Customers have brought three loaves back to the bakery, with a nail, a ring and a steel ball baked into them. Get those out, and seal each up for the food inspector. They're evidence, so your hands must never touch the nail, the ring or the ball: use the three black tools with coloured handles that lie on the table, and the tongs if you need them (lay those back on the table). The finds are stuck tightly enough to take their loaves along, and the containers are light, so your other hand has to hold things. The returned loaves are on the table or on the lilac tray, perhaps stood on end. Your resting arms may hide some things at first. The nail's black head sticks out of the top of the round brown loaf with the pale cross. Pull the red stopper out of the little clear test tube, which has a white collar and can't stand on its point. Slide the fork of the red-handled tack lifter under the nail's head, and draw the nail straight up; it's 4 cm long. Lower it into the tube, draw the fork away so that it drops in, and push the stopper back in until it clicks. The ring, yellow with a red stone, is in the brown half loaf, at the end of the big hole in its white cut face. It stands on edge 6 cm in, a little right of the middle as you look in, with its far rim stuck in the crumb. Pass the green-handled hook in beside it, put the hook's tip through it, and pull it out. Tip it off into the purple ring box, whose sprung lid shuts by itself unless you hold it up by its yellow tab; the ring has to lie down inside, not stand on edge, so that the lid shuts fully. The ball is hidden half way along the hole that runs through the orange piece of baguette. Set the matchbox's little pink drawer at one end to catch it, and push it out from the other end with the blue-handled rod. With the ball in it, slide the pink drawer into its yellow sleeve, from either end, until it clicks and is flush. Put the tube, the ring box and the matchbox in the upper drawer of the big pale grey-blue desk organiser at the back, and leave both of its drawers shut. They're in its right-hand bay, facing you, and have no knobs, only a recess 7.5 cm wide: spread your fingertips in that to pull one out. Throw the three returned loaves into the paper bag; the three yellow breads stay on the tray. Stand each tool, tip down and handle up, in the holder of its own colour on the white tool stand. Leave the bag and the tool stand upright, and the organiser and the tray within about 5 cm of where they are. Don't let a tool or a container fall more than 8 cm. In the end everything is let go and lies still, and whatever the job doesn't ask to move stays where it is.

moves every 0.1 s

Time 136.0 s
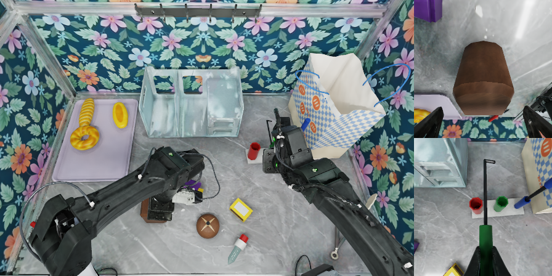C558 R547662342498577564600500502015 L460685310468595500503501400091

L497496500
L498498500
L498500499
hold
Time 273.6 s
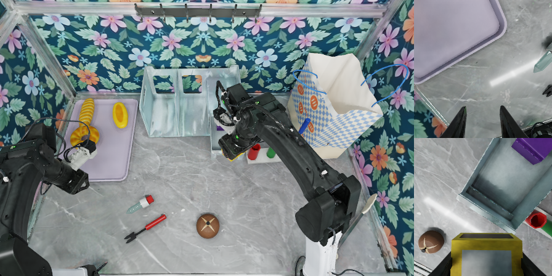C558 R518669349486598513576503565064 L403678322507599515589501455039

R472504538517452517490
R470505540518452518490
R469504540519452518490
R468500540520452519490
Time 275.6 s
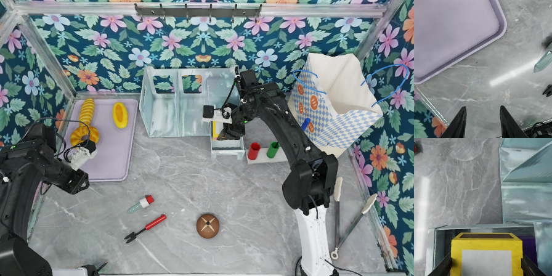C558 R506675370445583507497489599064 L403678322507599515589501455039

R501498501
hold
hold
R502501499
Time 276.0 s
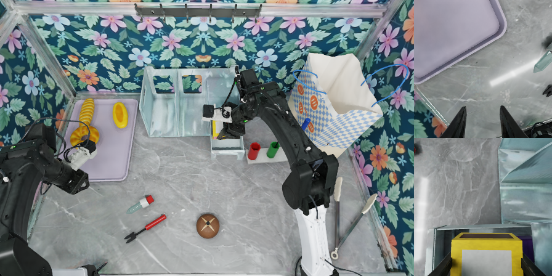C558 R506674370445583508497488599064 L403678322507599515589501455039

R502501499
R502501499
R502502499
R502501499
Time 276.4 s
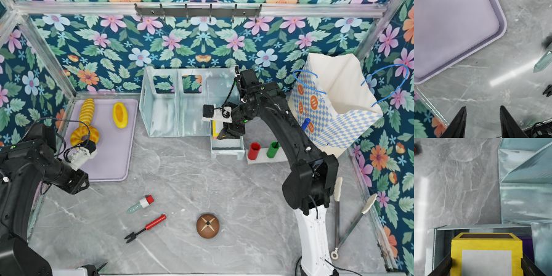C558 R506674370445583508497489599064 L403678322507599515589501455039

R501501499
R501501499
R501501499
R502508499499499499490
R502515499498497498490
R503523499495497496490
R503529499493498495490
R503529500492498495490
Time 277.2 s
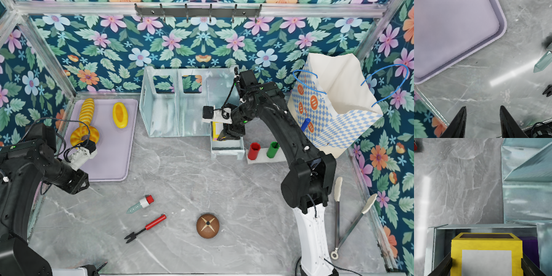C558 R507676370446584505496491600064 L403678322507599515589501455039

R502531500492499495490
R501528501493499495490
R501525501494499496490
R501522501495499496490
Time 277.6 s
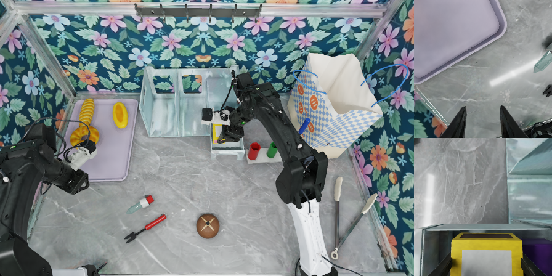C558 R507681370449586501495496600064 L403678322507599515589501455039

R501522499496499497490
R500522499496499497490
R500523499497499498490
R500525500497499498490
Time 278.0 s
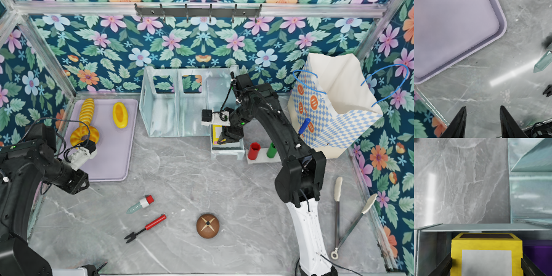C558 R507684370450586499496498600064 L403678322507599515589501455039

R500525500497499498490
R499518501
R499515502
R499515500
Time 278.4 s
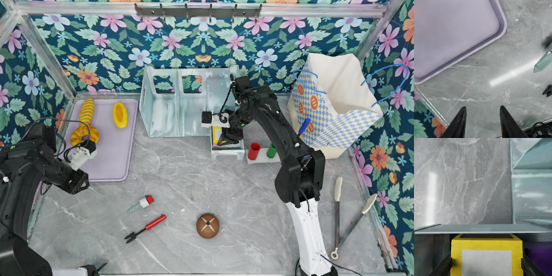C558 R507686370450586499495498600064 L403678322507599515589501455039

R499515500498499498490
R499515500498499498490
R500514500498499498490
R500511500
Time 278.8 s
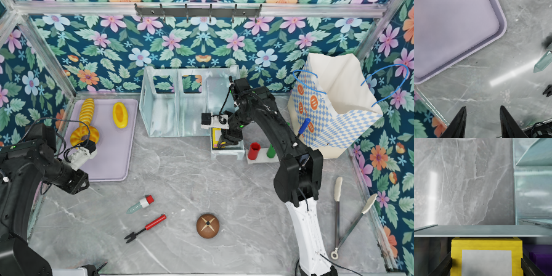C558 R507689370451587497495500600064 L403678322507599515589501455039

R500505500
hold
R499497500
R499497500
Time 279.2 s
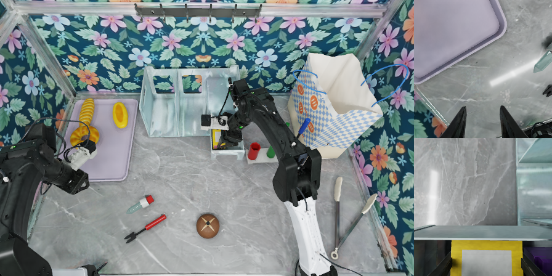C558 R507690370452587497495501600064 L403678322507599515589501455039

R500497500
R500497501
R500497501
R500497501
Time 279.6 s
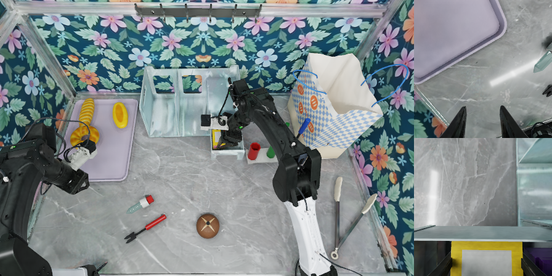C558 R507690370452587497494501600064 L403678322507599515589501455039

R500497501
R500497501
R500498500
hold
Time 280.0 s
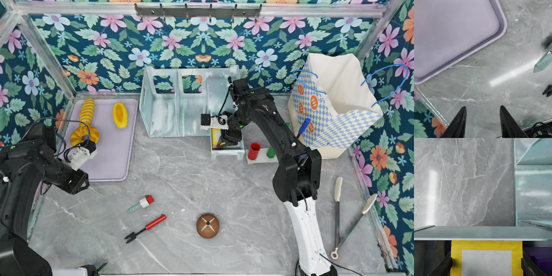C558 R507689370451587498494500600064 L403678322507599515589501455039

hold
hold
hold
hold
R501501499499500500514 L514511493509508492506
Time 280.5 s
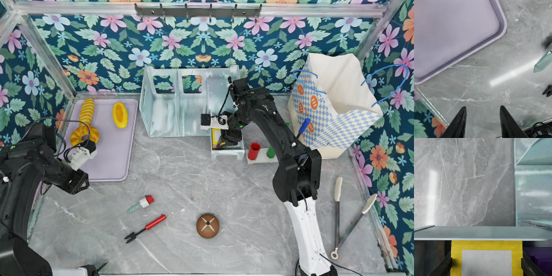C558 R507689370451587498494500600065 L403679321507599515589500454040

R501501499499500500510 L528521487518515483506
R505490499502500501507 L541528481526522476500
R509479500504500503500 L544522489533525473500
R513468500506500504500 L546518497538527472500
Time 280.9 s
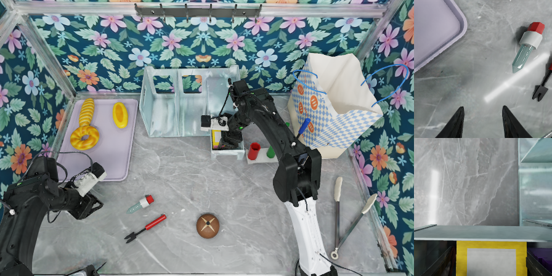C558 R507690369452588496494501600074 L414691311532591527580490441044

R513454503510500505500 L548517499539529471500
R515446504512500506500 L549515498541529470500
R515446503512500507500 L548512497542529469500
R510462500508499506500 L534501503535521478500
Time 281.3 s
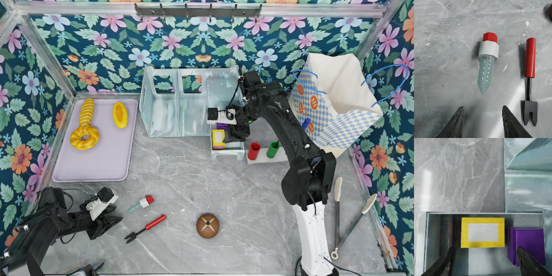C558 R512677371449586505495491599074 L428702305563568537560487421044

R505477499505499505500 L519491509527513487500
R501488499502499503500 L507482515521507494500
R499492499502499503500 L503484511514504496500
R499490500502499503500 L503488506509503496500
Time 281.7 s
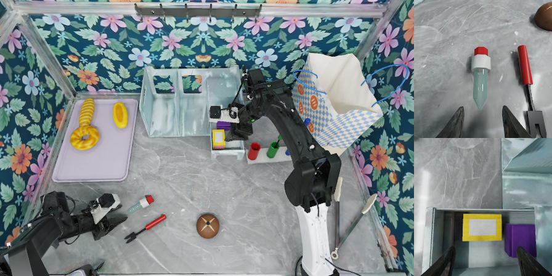C558 R513676370448585506494490599074 L431701307570558542553497415044

R499490501502499503500 L503490505507502496500
R499489501502500503500 L502492504505501496500
R500490501502500502500 L501494503503500497500
R501491501 L500497501
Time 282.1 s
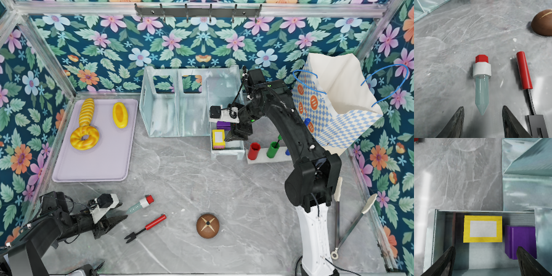C558 R512675370447584506494489599074 L432699308572553544552500415044

R501492502
R501495502
R500498502
hold
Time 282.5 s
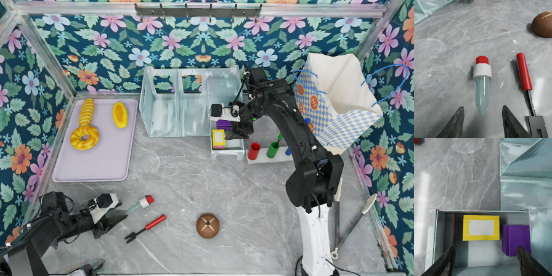C558 R513673371446584507494488599074 L432699308572553545552500415044

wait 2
R500502499
R500502499
R500503499
R500502499 L504506502
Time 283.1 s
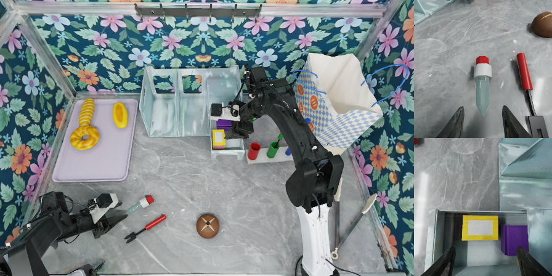C558 R512672371446584507494487599074 L431699308572553545552501415044

R500502499 L508510505
R500502499 L511515507
R500503499 L513518506
R500503499 L507514505
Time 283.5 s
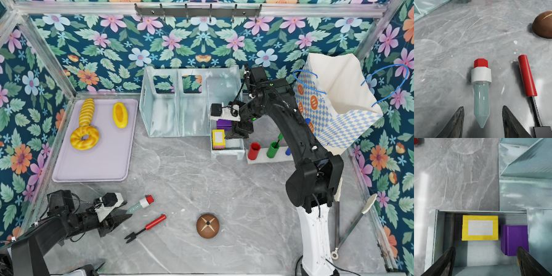C558 R512672371446584507494487599074 L435702309574552543551499414044

R500502499 L505513507499497502500
R500502500 L504513507500497503500
L506515505499498503500
L503512503499498503500
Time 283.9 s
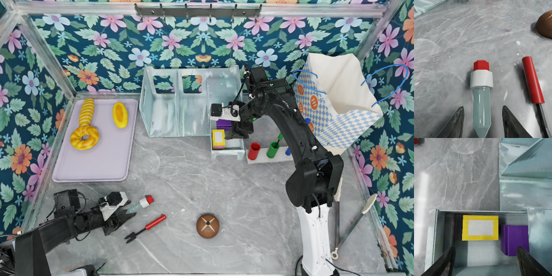C558 R512673371446584507494487599074 L437704311574551544552499414044

L502510504500498503500
L502511504500498503500
L504513503499498503500
L504513503499498503500
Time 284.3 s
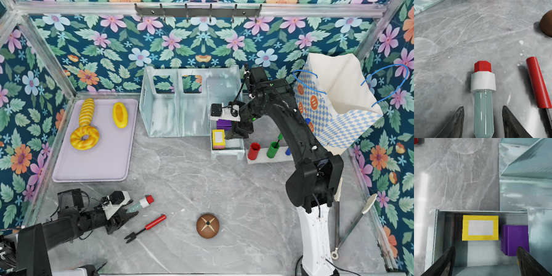C558 R512673371446584507494487599074 L438706312574551544552499414044

L503510503500498503500
L501508502500498503500
L499506501500498503500
L499506500500498503500
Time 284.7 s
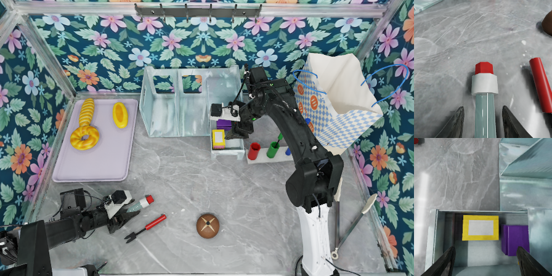C558 R513673371446584507494488599074 L439706313573551545552499415044

L499506499499498503500
L499507499499499503500
L499505499
L499503500
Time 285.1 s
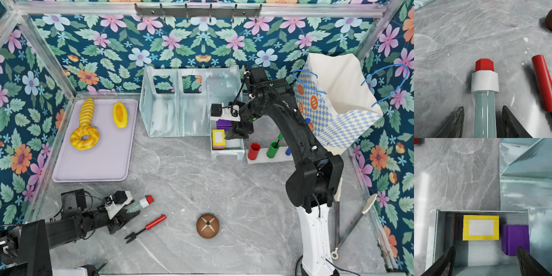C558 R513673371446584507494488599074 L439708313572553545553500415044

hold
hold
hold
hold
R500502500
R500502500
R500502500
R500502500
hold
R501502500
hold
R500502500
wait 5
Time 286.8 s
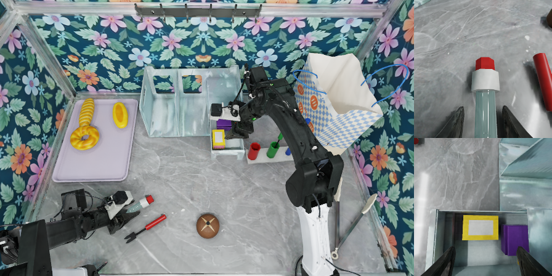C558 R513672371446584507494488599074 L438708313571554545553500415044

R498493495500501502472 L501500500500500500465
R496484489499501504472 L501500500500500500465
R490480477499502508485 L505490502500502500481
R485471468501503512500 L509479504500504500489
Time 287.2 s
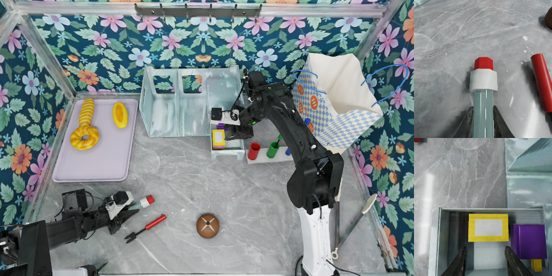C558 R513677366446584503496494600046 L440707312572554543552500414022

R476466455502504518500 L520475511500510500489
R467463452504505523500 L527475518500515500489
R461467449504506527500 L539485522498521500490
R459470449503507529500 L546493524497525501490
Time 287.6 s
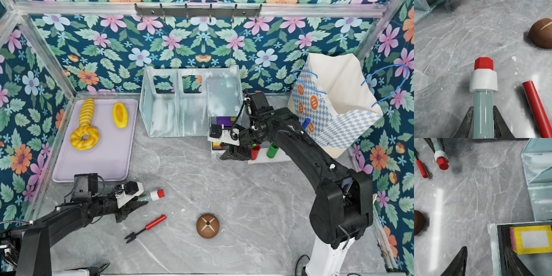C558 R508675346436577503502498600046 L450700318579554529534501406022

R459474452503507530500 L551497525498528501490
R460475456503507530500 L552497526500529501490
R465486468504506527500 L546499522501527501490
R469496478504505524500 L540501517500524500490
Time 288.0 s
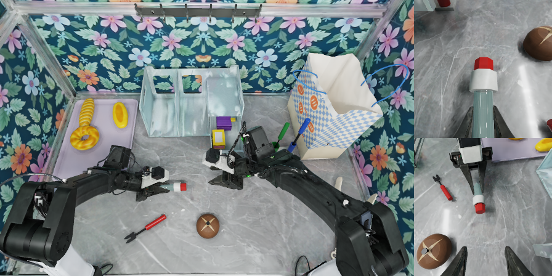C558 R501677329424564505509502600046 L465700327583555506507501400022

R477514493505503519500 L527507508499518500490
R482527502506502515500 L519510503498513499490
R485536509507501512500 L509514498498508498490
R487546510507499509500 L505516498499505498490
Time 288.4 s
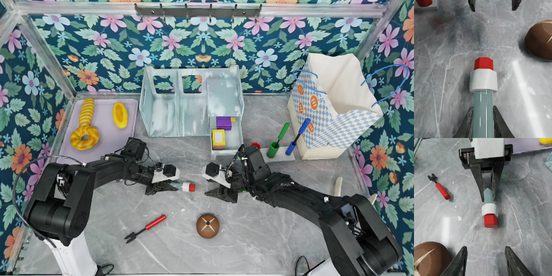C558 R498694325418557508514505599046 L472705330582557493492499400021

R488526509507498508500 L503510499500503497490
R488502509508498508500 L503503501501502497490
R488481510509498509500 L503498501502502497490
R489480508508498508500 L503498501501502497490
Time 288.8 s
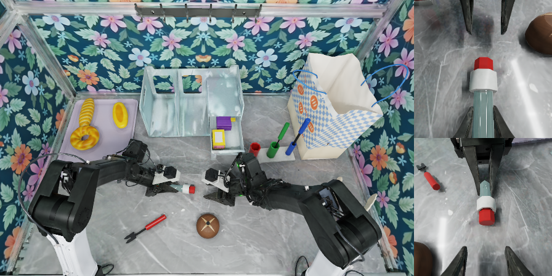C558 R497702326417555510514503599046 L472707330581557492491499400021

R491484504505498506500 L503498501501501497490
R492486502504498505500 L503498501500501497490
R494489501503498504500 L503498501500501497490
R495491500502499503500 L502498500
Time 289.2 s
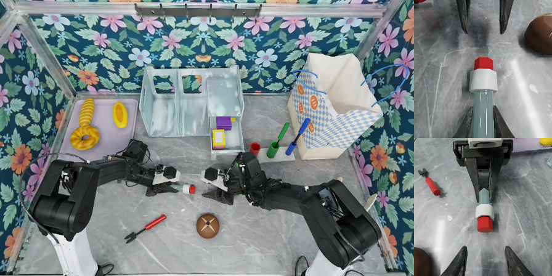C558 R495699327415552510513501599046 L473707330582556491490499401021

R497493501 L502498501
R499495501 L501497502
R500496501 L501498502
R500497501
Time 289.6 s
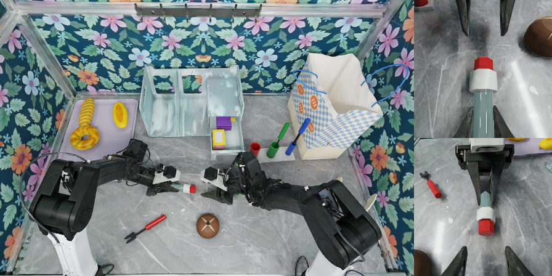C558 R495698327414551510512500599046 L473707330583555491489500401021

R500498501
hold
hold
hold
R493505501500500497500
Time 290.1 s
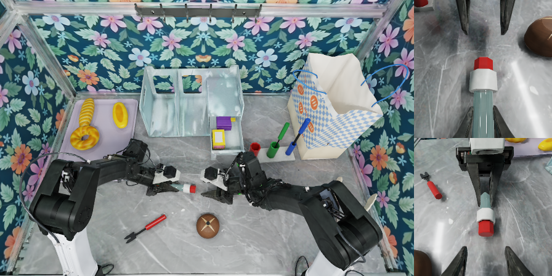C558 R495698327414550510512500599046 L473707330583555491489500401021

R486509503499499495500
R487509504499500495500
R489516505498501494500
R494526504496503493500
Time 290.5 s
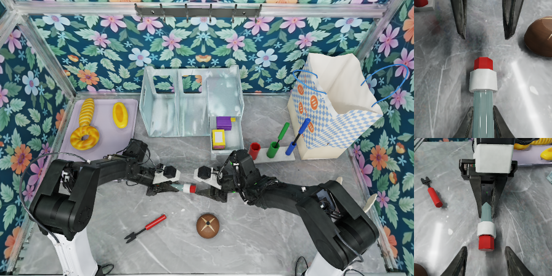C558 R489696327414550509509497600046 L473707330583555491489500401021

R494529503496503493500
R496524503497503494500
R496520505498503495500
R496517507499503496500
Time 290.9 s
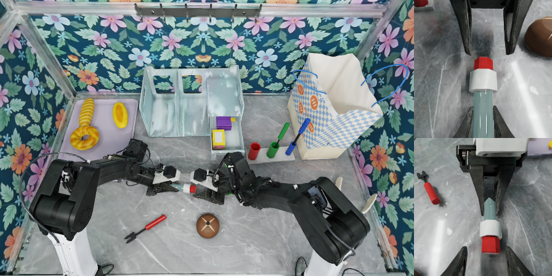C558 R488700327416553508510499600046 L473707330583555491489500401021

R495518507499502497500
R495519506499502497500
R494518506499502497500
R495516506500502498500
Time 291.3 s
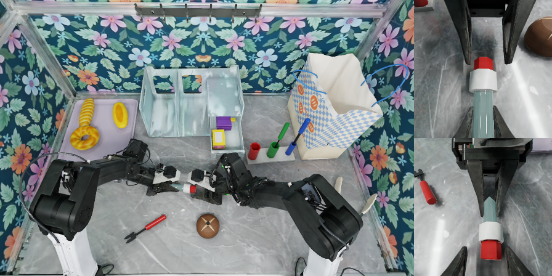C558 R486703327416554508509500600046 L473707330583555491489500401021

R497513506500502498500
R499512506500502498500
R500512505500502497500
R500512505499502497500
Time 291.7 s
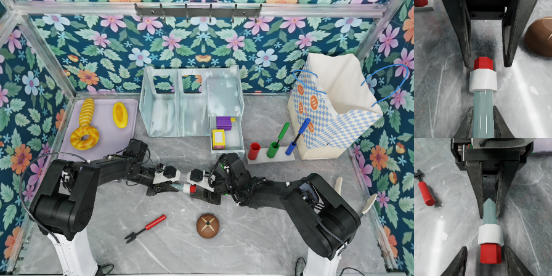C558 R485703327416554508509500600046 L473707330583555491489500401021

R501512505499502497500
R501510504499502498500
R501507502
R501503501
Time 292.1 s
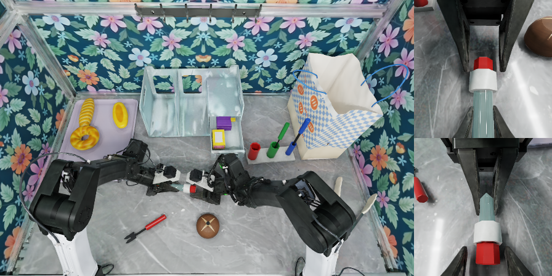C558 R485706328417556509511500599046 L473707330583555491489500401022

hold
hold
hold
hold
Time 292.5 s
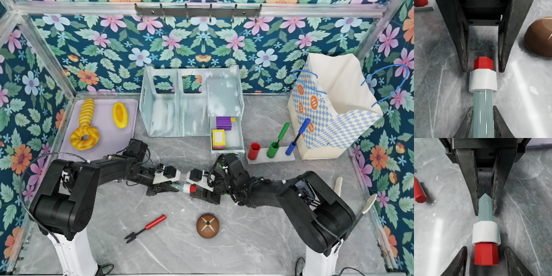C558 R485706329417556510511500599046 L473707330583555491489500401022

R500501499500500500466
R500501499500500500466
R501501499500500500482
R501501499500500500490
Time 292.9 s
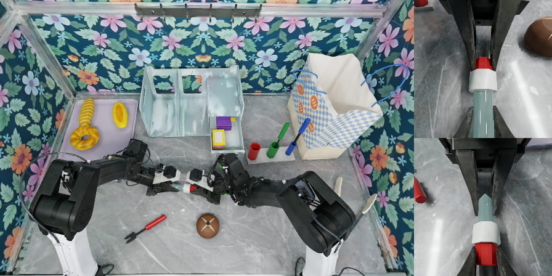C558 R485706329417555510511500599024 L473707330583555491489500401022

R501501499500500500490
R500501499500500500490
hold
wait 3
R505501498
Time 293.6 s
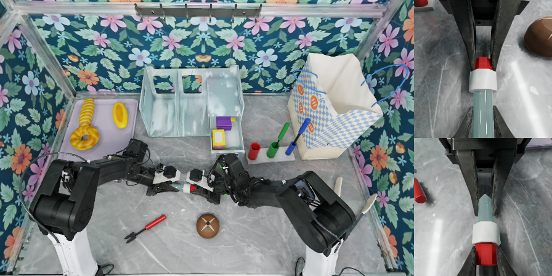C558 R485706329417555510512499599024 L473707330583555491489500401022

R509500498
R512500498
R514499497
R517498497
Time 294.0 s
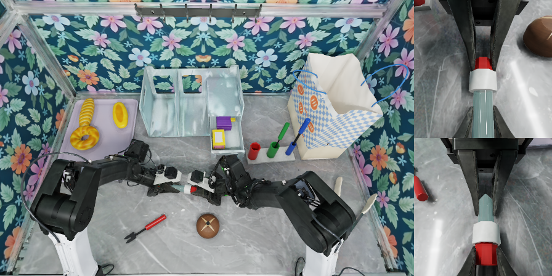C558 R486706328417554510511499599023 L474707329583555490488499401022

R519497497 L499499501
R521497497 L498499502
R521496497 L498498502
R520496497 L499498501
